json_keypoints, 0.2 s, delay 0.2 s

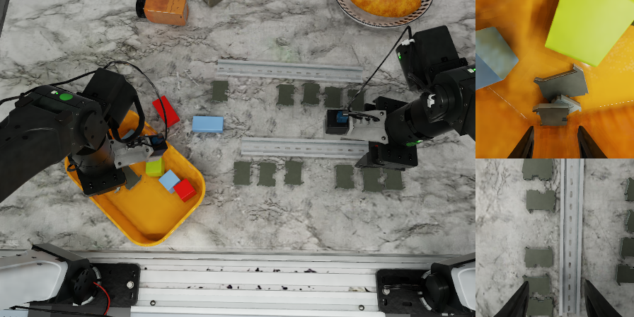R 228 -176 81, 1 39 -92, 100 -3 0, 54. L 186 274 46, -3 23 -97, -91 -40 -7, 43. Camera 7 -6 712, 30 6 -95, 2 -100 -5
{"right": {"points": [225.8, -222.8, 191.4, 190.7, -175.0, 80.8, 264.3, -177.2, 81.0]}, "left": {"points": [189.4, 246.8, 162.4, 157.1, 261.4, 43.5, 214.9, 286.6, 47.7]}}

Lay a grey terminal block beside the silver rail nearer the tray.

{"right": {"points": [225.9, -222.7, 191.3, 190.6, -174.9, 80.8, 264.1, -177.0, 80.9]}, "left": {"points": [193.4, 250.7, 147.9, 161.6, 263.2, 28.5, 220.0, 289.2, 32.8]}}
